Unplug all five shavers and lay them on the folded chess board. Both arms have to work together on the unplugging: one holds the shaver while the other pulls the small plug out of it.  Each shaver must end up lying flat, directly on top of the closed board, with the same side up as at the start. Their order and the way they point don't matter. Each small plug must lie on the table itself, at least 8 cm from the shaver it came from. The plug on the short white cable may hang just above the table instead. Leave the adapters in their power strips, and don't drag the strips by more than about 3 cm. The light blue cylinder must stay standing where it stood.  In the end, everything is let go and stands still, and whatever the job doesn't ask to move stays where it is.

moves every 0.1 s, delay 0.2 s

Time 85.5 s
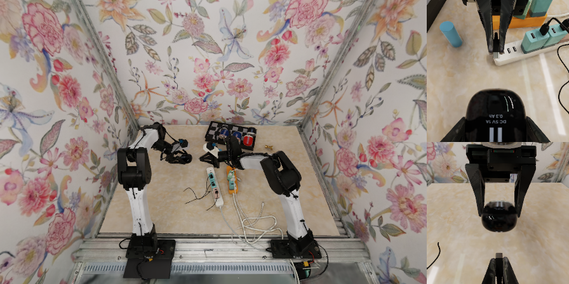C551 R485699382404528507508503600008 L458699383571570498497500400057

R500486493502497502493 L500513495497502503490
R500485494502497502493 L499513495496502503490
R500485495502498502493 L498512495496501503490
R500485495502498502493 L498511495497501503490
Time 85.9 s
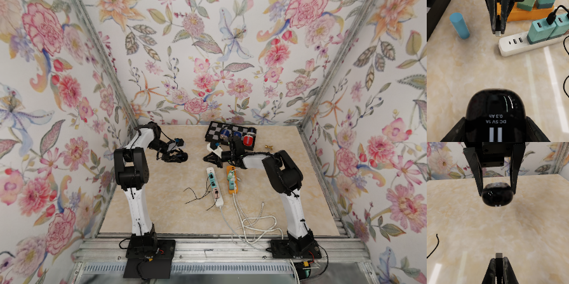C551 R486700382404529506508504600008 L458699383571571498496502400057

R500486496502498502493 L499507496498501502490
R500490497 L500504497
R500497498 L500503497
R500502499 L500502497
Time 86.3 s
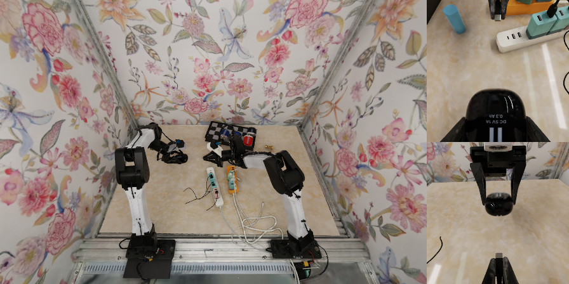C551 R486695381404526505506502600008 L457701383569573496495500400057

R500503500 L500502498
R500503500
R500502500
R500503500
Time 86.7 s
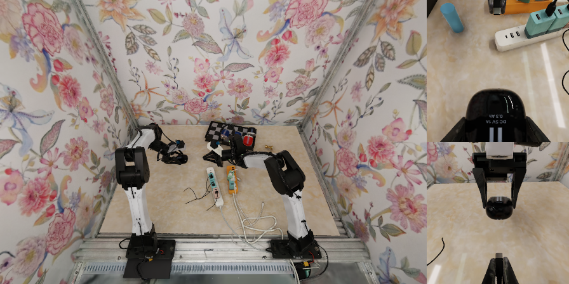C551 R486695381404526504505502600008 L457702382569573496495499400057

R500502500
R500502500
R500502501
R500502501
R500502501
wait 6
R509503505500502498493 L504498507500496500490
R517504510500504496493 L507497514500492500490
R539507521499508491493 L516495531500483500490
R559508531499512487493 L524492547501475500490
R576511537499515483493 L531490561502467501490
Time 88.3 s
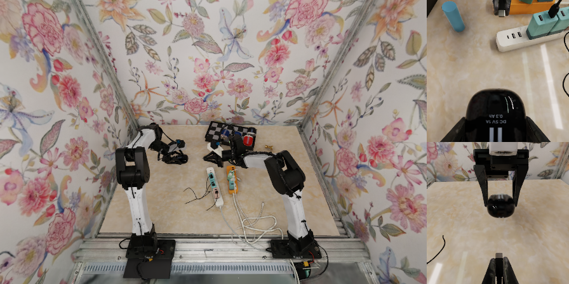C551 R489698381405529505506503600008 L459702384568573497500497400057

R582511536500516481493 L533487570503463502490
R580516531499515479493 L532485576504458503490
R577521527498514477493 L531483582505455503490
R575525526496514476493 L529482586505452503490
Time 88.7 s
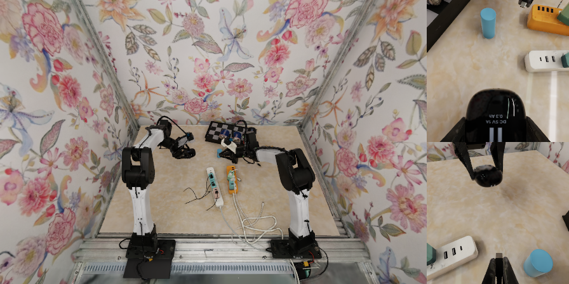C551 R514704393413546519524505597008 L470702397564576513528493404057

R574528526494514475493 L528482587506450502490
R561534521494511478493 L526479584508447500490
R548543515493509482493 L524475579509445498490
R529545504493505487493 L522474573512445497490
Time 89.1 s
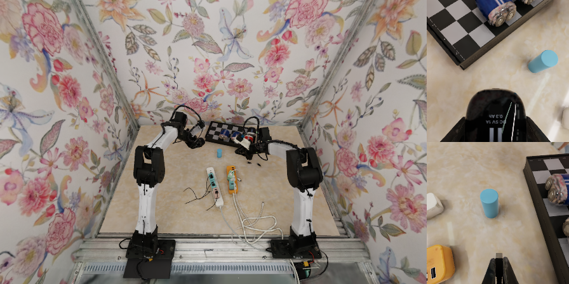C551 R536709403428563531539500592008 L482702417549580535564495423057

R515538499494503492493 L519474568515446496490
R506521500498501496493 L515491553514457496490
R504510501 L512508540512468497490
R503507501 L507516529510479498490
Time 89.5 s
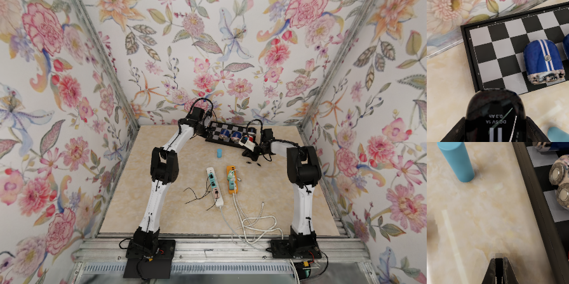C551 R543720404436571529543502590008 L494701433529577557590498456057

R503507501 L507512528511485498490
R503507501499500498517 L504496528513489497490
R503507501499500499517 L503487527514492497490
R506498499499500499514 L501488522512493498490
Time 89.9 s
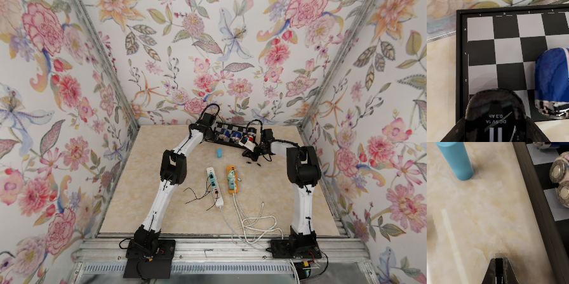C551 R543720404436571530543501590010 L497712435521578559595499468057

R508486498 L500488520510494498490
R511468482 L498488519510494498490
R515452468 L498489518509495499490
R516442456 L498489516509495499490
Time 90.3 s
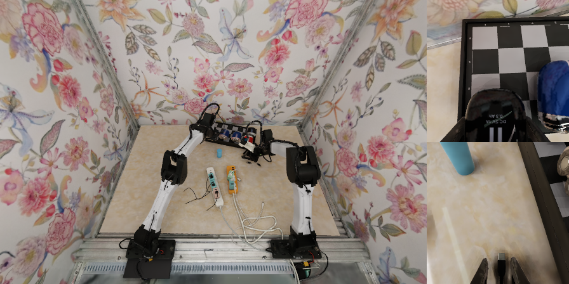C551 R544722402437573527542503590024 L498712437520577561595499470057

R514441452504500501500 L498489516509495499490
R509458461 L498489515509496499514
R506475469 L499489514508497499511
R503488482 L500481508507498498508
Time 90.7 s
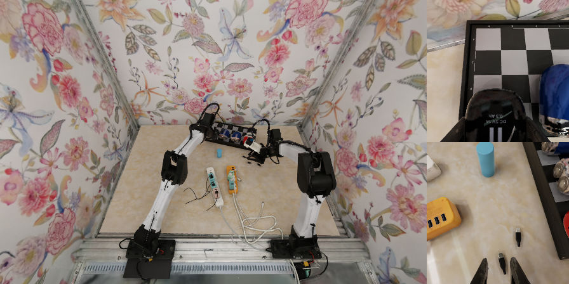C551 R549706389438572530543500590024 L497711439518575563596500472059

R502493488 L500477500504499499500
R501491493 L498457491503500499500
R500489495 L496432484504501498500
R500489496 L491427469503501498500
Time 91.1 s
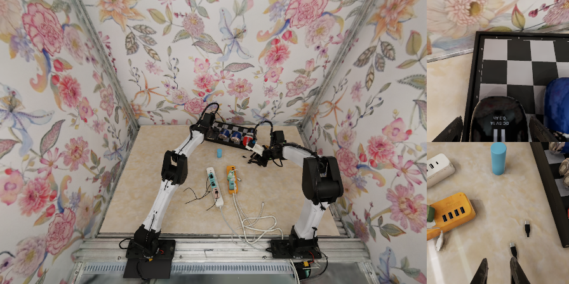C551 R549706386438573529543501590024 L496711441517573567597501475068

R500489496 L485431456503501498500
R499492497 L481444444502501498500
R499497498 L480455443504501497500
R499500498 L483466447504502497500
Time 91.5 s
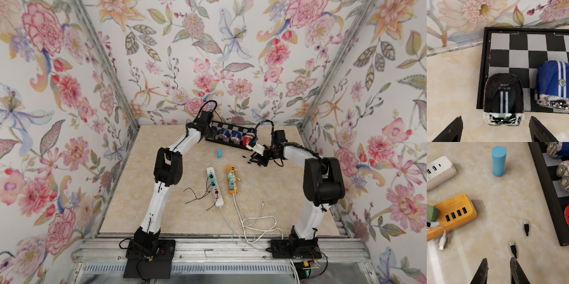C551 R550703385437572530543500590024 L491699428515575565597502475068

L485471451505502497500
L492472465506502497500
L496474475506502497500
L501475488506502497500
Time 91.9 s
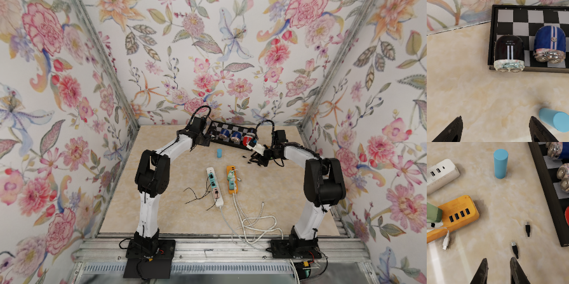C551 R549702385437572529543501590024 L484696411515575564597502475068

L502480492504502497500
L502482494503502498500
L502482494503502498500
L502482494502501498500
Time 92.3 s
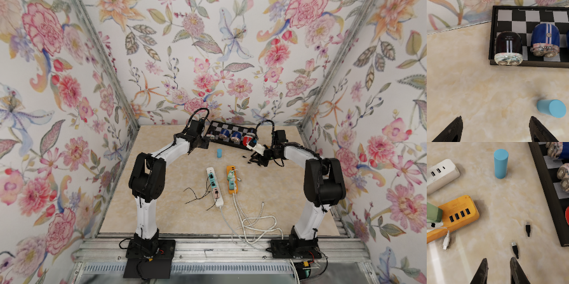C551 R549702385437572529543501590024 L483694410516573566597501475068

L502482493502502498500
L502483494
L502489495
L502498496
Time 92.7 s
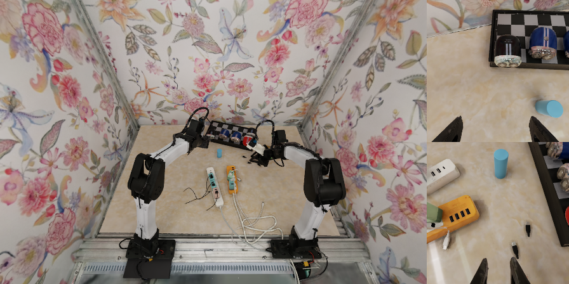C551 R549702385437572529543501590024 L483690409517571568597501475068

L501506497
L501508497
L500507497
L500507498
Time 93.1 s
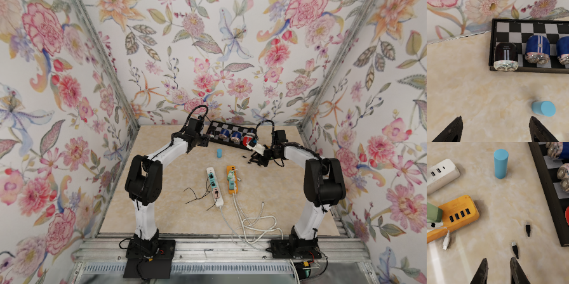C551 R549702385437572529543501590024 L484688409518570569597500474068

L500505499
L500504500
L500503501
L500503501
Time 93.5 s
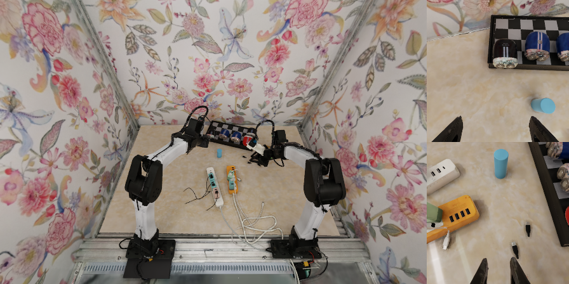C551 R549702385437572529543501590024 L484689408518571568596500474068

L500503501
L500502501
L500503501
L500502501
L500502501
L500502501
L500502501
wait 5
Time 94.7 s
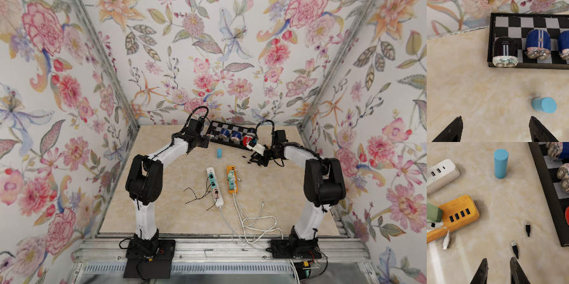C551 R549702385437572529543501590024 L484690408518572567596500474068

hold
hold
hold
hold
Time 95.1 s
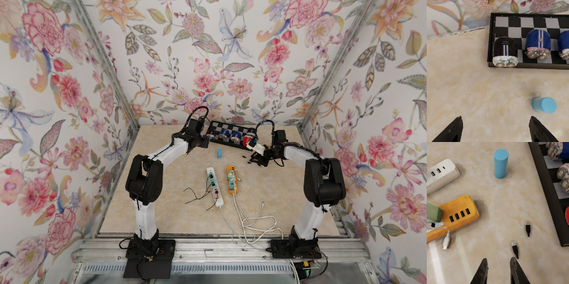C551 R549702385437572529543501590024 L484690408518572567596500474068

hold
hold
hold
hold
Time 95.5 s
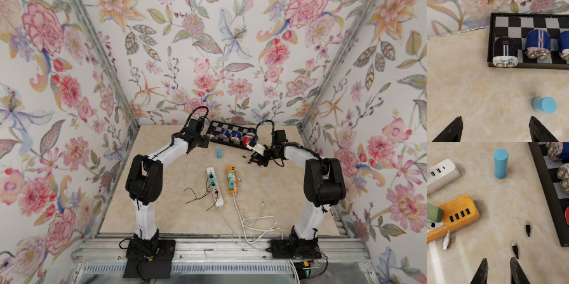C551 R549702385437572529543501590024 L484690408518572567596500474068

hold
hold
hold
hold
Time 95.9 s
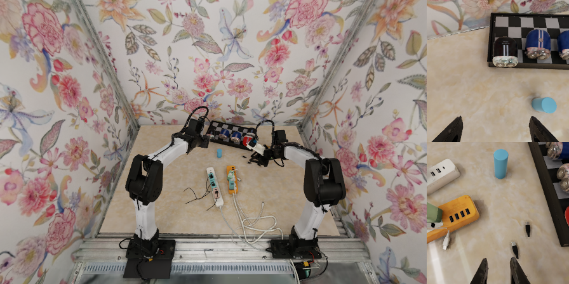C551 R549702385437572529543501590024 L484690408518572567596500474068

done
